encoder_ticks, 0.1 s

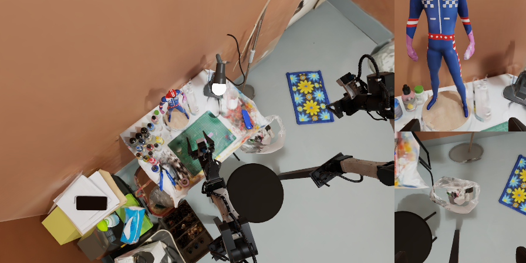R joints -14 76 98 -84 -7 -12, 270 -355 315, 47 1 -88, 0 -100 -1, 94. L joints -15 98 43 51 -4 -1, 473 199 207, 98 -18 -7, -18 -98 1, 73. Camera 283 312 1185, 21 -13 -97, -53 -85 0
1890,2917,3160,1088,1966,1911,94,1880,3158,2534,2627,1999,2038,73

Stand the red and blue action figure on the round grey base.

1890,2917,3160,1088,1966,1911,94,1879,3131,2527,2633,2009,2049,74
